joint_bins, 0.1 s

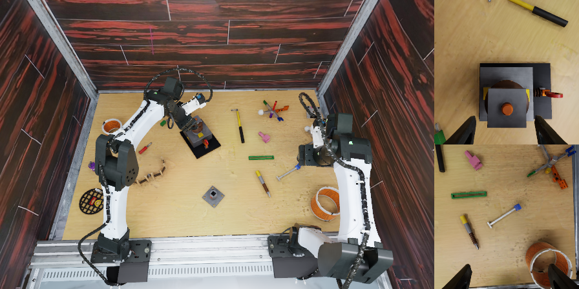R joints -10 67 72 -73 -3 -6, 243 -341 226, 37 -2 -93, -7 -100 -1, 77. L joints -21 126 113 -53 18 34, 469 66 129, 25 -43 -87, -86 -51 1, 64. Camera -108 -8 936, 50 -3 -86, -3 -100 1

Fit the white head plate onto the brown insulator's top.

126 136 131 136 127 127 212 131 124 128 124 128 127 177
